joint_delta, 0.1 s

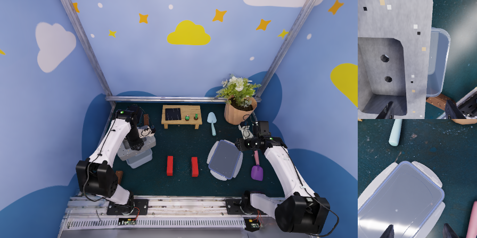R joints -4 67 56 -50 -7 -12, 287 -302 163, 49 8 -87, 17 -99 1, 48. L joints -8 88 84 -83 -2 53, 268 274 176, 4 4 -100, -86 -50 -6, 52. Camera -121 65 880, 63 -2 -78, -1 -100 2

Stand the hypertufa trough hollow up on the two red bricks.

R500500500500500500499 L511514496509518517499
